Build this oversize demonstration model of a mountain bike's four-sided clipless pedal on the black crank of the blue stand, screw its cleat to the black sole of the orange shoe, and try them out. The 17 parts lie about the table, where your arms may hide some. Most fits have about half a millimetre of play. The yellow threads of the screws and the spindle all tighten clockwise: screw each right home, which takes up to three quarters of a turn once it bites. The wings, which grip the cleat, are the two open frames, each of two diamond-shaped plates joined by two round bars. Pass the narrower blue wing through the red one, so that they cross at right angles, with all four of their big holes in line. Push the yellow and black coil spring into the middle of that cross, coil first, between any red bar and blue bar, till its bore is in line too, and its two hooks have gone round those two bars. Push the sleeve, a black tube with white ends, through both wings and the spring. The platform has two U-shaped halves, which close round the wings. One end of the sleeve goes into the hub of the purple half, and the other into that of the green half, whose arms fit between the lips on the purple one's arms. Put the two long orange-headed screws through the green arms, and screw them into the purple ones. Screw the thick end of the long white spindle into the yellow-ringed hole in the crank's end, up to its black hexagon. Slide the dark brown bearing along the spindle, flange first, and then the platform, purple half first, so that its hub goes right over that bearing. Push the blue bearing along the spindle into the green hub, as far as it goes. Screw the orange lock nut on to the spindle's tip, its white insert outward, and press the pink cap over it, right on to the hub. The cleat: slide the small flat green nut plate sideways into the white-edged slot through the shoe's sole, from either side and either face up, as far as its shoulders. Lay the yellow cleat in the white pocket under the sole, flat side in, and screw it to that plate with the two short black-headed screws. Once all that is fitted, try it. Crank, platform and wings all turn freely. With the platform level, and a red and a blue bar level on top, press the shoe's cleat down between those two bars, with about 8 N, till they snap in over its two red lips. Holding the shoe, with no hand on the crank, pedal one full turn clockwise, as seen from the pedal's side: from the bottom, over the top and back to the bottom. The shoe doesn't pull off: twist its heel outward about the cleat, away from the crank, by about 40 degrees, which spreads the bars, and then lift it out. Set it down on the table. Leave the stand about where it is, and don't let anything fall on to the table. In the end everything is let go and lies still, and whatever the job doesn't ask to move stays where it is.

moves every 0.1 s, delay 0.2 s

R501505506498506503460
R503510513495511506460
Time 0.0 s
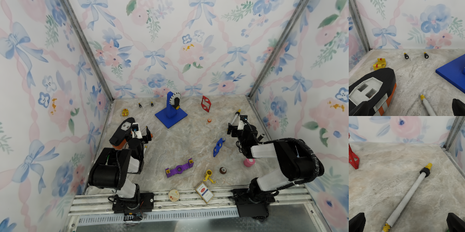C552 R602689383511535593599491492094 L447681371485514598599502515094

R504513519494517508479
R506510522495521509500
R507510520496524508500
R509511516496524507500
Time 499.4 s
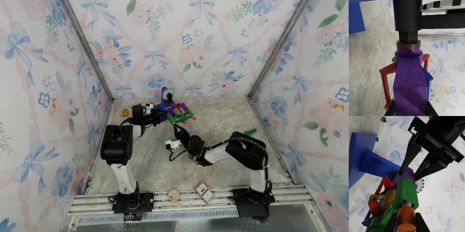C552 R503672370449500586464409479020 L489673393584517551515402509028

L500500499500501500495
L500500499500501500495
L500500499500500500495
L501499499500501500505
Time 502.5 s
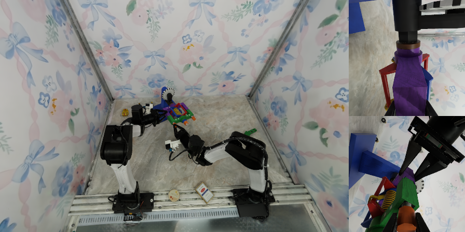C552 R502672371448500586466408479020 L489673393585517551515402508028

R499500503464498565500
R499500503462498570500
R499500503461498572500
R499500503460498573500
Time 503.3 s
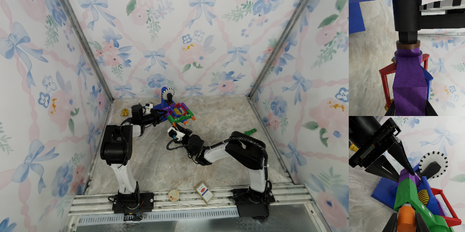C552 R502672371449499586570442541020 L489673393585517551515402508028

R498502503460497574500
R498502502460497574500
R498502502460497574500
R497502502460497574500
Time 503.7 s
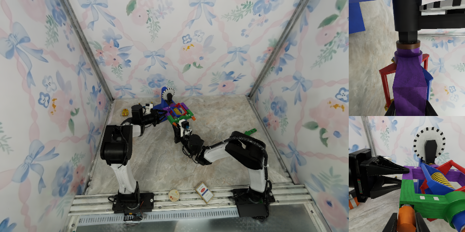C552 R501673371450498586585519550020 L489673393585517551515402508028

R497502502460496573500
R497501502460496573500
R497501502460496573500
R497501501461496573500
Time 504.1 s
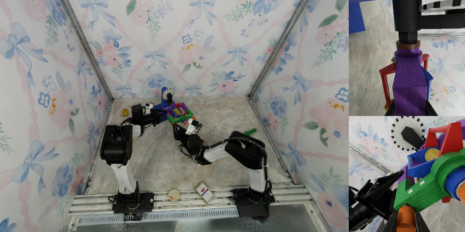C552 R501673372451499587546585527020 L489673393585517551515402508028

R497501502461496573500
R497500501472497553500
R497500501482498532500
R497500501491498516500
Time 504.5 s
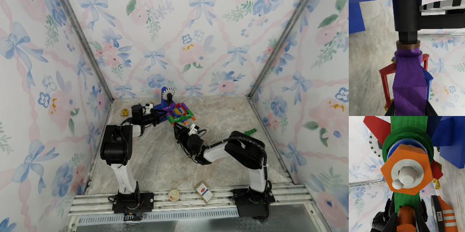C552 R501672372451500587480597489020 L489673393584517551515402508028

R497500500496498507500
R497500500498498503500
R497499500
R497499500
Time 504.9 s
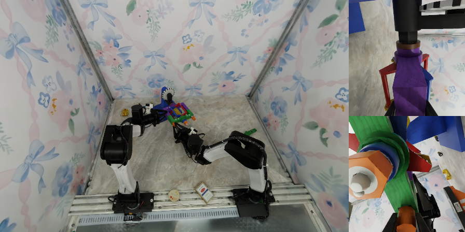C552 R501672372451500587461589478020 L489673393584517551515402508028

R497499500
R497499500
R498500500
R498499500
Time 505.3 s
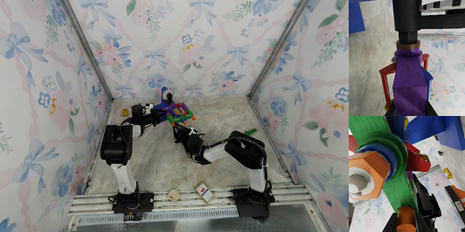C552 R501672372451500587459588477020 L489673393584517551515402508028

R497500500
R497500500
R498499500501499498520
R497499500501499498520
R500503500500500497512
R504510498499501495500 L498500499
R505511498499502495500 L498500499
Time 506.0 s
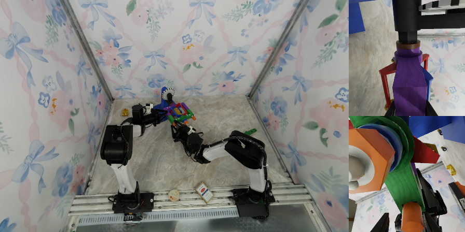C552 R499669372449497586458588477039 L490673393584518551516402508028

R506511499499502495500 L498501499
R505510499509502476500
R504507499520503458500
R502504500529503443500
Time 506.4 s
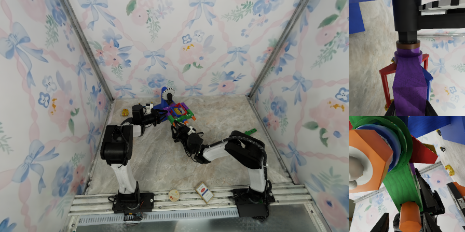C552 R499671372448499586461590478039 L490673393584518551516402508028

R502501500535503436500
R502501500537503431500
R502500500538503429500
R502500500538503429500
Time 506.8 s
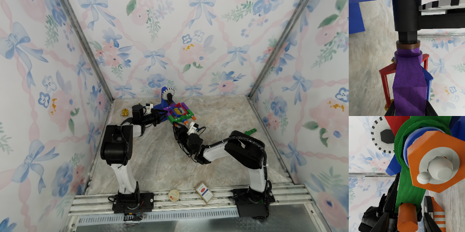C552 R499672372448500586509599506039 L490673393584518551516402508028

R502501500539503428500
R502500500539503428500
R502500500539503428500
R502500500539503428500
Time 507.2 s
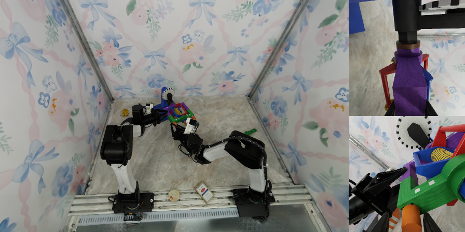C552 R499673372448499585566564540039 L490673393584518551516402508028

R502500500539503428500
R502500500528502448500
R502500500517502468500
R502500500508501484500
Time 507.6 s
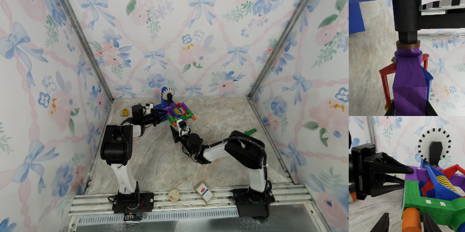C552 R500673372448499585585492552039 L489673393584517551515402508028

R502499500504501493500
R502499500502501498500
R502498500
R502498500
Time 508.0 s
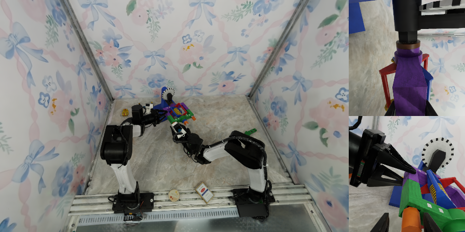C552 R500673372447500585581469550039 L489673393584517551515402508028

R502497500
R502497500
R501496500
R500496500
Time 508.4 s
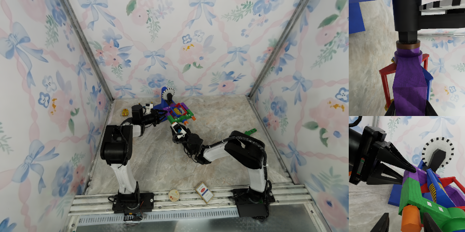C552 R500674372448501585580467550039 L489673393584517551515402508028

R500496500
R500497500
R500498500
hold
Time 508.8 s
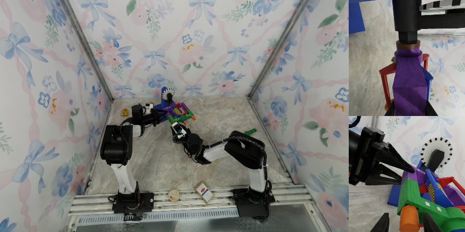C552 R501673372448500586581468549039 L489673393584517551515402508028

hold
hold
R501498499
R502497499
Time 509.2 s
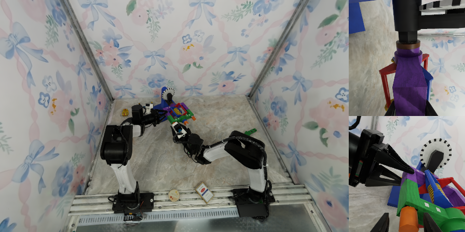C552 R501673372448499586581468549039 L489673393584517551515402508028

R502497499
R502497499
R501495499
R501495499
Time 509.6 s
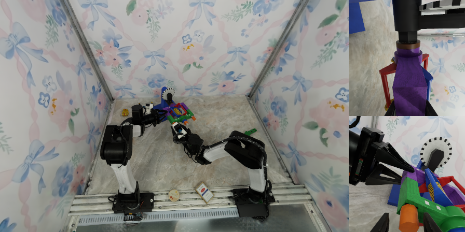C552 R501674372448500586581468549039 L489673393584517551515402508028

R501494500
R501495500
R500496500
hold
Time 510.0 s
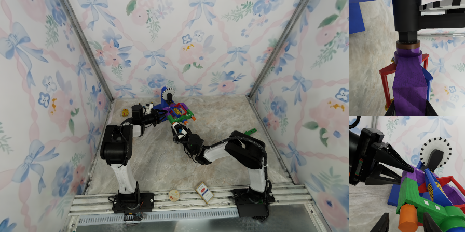C552 R501673372448499586581469549039 L489673393584517551515402508028

hold
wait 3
R500501500500500499495
R500501500500500499495
R500501500500500499495
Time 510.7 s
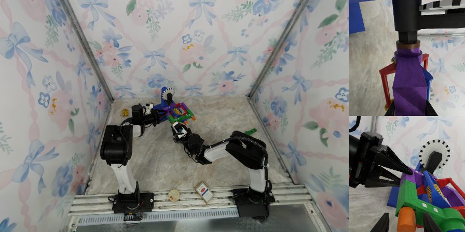C552 R501672372448499586582469549038 L489673393584517551515402508028

R500500500500500499495
R500500500500500499495
R500500500500500500495
R500499500500500500495
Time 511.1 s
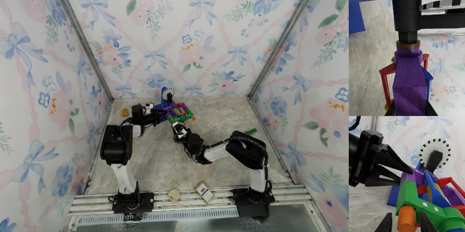C552 R501673372448500586581469549031 L489673393584517551515402508028

R500500500500500500495
R500500500500500500495
R500500500500500500495
R500500500500500500495
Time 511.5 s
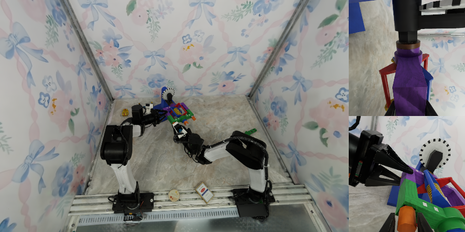C552 R501673372448500586581468549024 L489673393584517551515402508028

R500500500500500500495
R500500500500500500495
R500500500500500500495
R500500500500500500495
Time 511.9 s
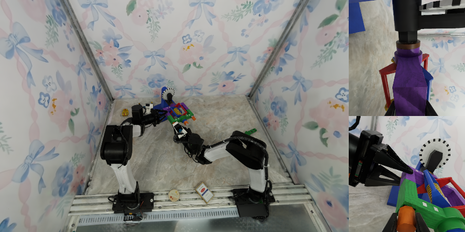C552 R501673372448500586581468549020 L489673393584517551515402508028

R500500500500500500508
hold
hold
hold
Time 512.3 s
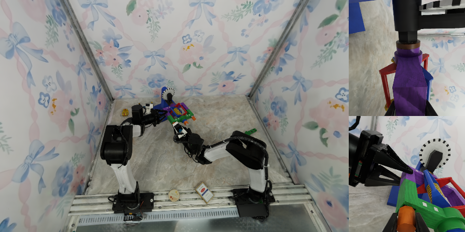C552 R501673372448500586581468549020 L489673393584517551515402508028

R500500500491500517500
R500500500482499535500
R500500500474499550500
R499500500469498558500
R499500500467498562500
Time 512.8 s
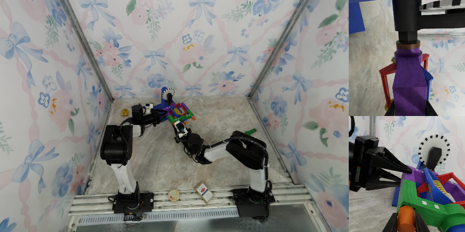C552 R501673372449500586585486551020 L489673393584517551515402508028

R499499500466498565500
R499499500466498565500
R499499500465498567500
R499499500474498550500
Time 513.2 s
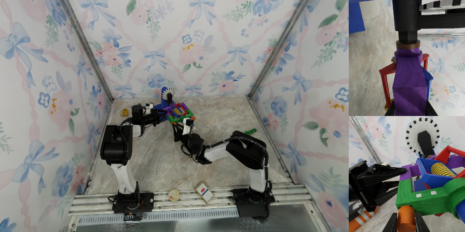C552 R501673372449500586576547545020 L489673393584517551515402508028

R499499500483499533500
R499499500491499518500
R498499499495499510500
R498499499498499506500
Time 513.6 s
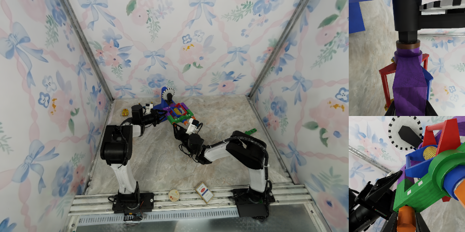C552 R501673372450500586548583528020 L489673393585517551515401508028

R498499499499499504500
R498499499
R498499499
R499499499
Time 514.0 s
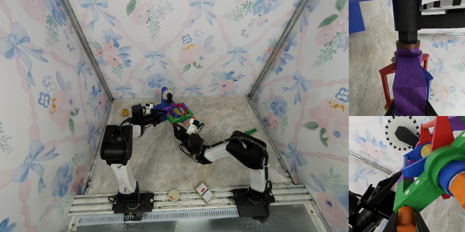C552 R501673372450500586542587524019 L489673393585517551515401508028

R498499499
R498499499
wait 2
R499499500501500500525
R499499500501500500525
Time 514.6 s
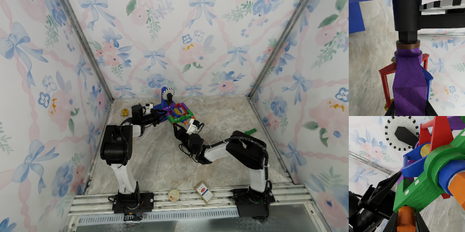C552 R501673372450500586542588524019 L489673393585517551515401508028

R500501500500500499514
R501504501
R501505501499501497500
R500505501499501497500
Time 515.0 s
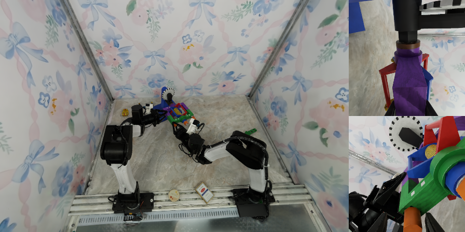C552 R501671372449498586539588526043 L489673393585517551515401508028

R503505494
R507505488
R514505480500501496500
R518499474502501495500
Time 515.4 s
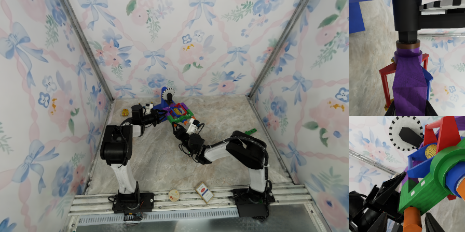C552 R501672371449499586540588526043 L489673393585517551515401508028

R523489477507502490509
R526482483512502487509
R526483489514503482505
R525486492515503480500
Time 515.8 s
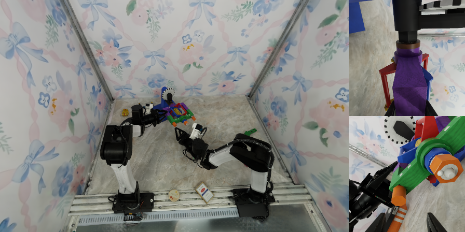C552 R506675364448503585549583527049 L489673393585517551515401508028

R524488494515502478500
R524489494515502477500
R524489495515502477500
R523489495515502477500
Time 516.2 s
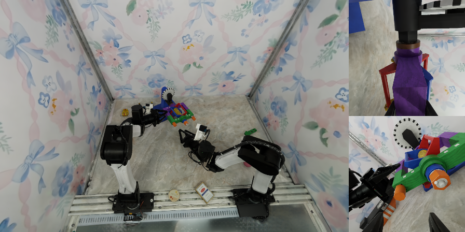C552 R513673361448502586564567537052 L489673393585517551515401508028

R521491494515501477500
R521492493515501477500
R521492493515501477500
R522492492515501477500
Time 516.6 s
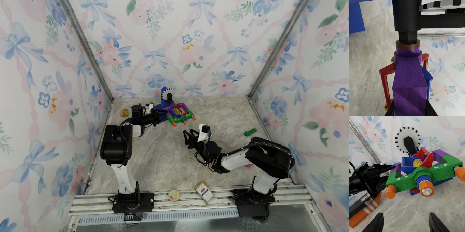C552 R520671360449502586578544545052 L489673393585517551515401508028

R522491492515501477500
R521492492515500477500
R515493495511500484500
R513495495510500485500
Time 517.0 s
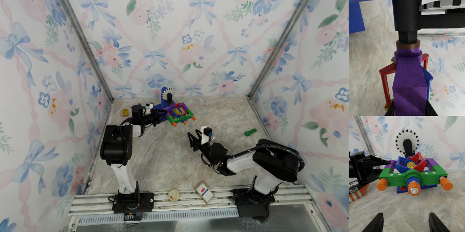C552 R526671358450501586585518549052 L489673393585517551515401508028

R512496495509500486500
R514496494509500487500
R511494496507501491500
R509495497507501492500
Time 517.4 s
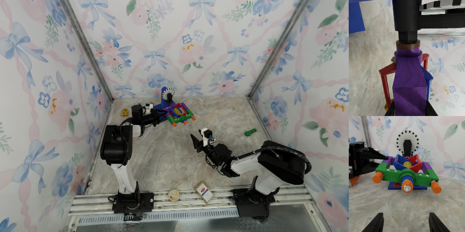C552 R530671356449501586586498551052 L489673393585517551515401508028

R509495497507500492500
R511497496507500491500
R512495495507501492500
R510494496506501494500
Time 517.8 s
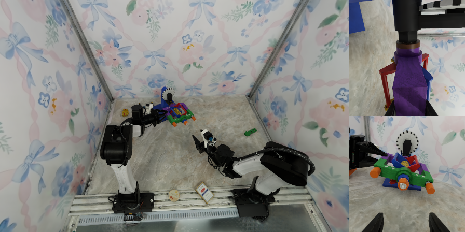C552 R533671355449501586585485550052 L489673393585517551515401508028

R507494497504500497500
R505495499
R504495499
R504497499
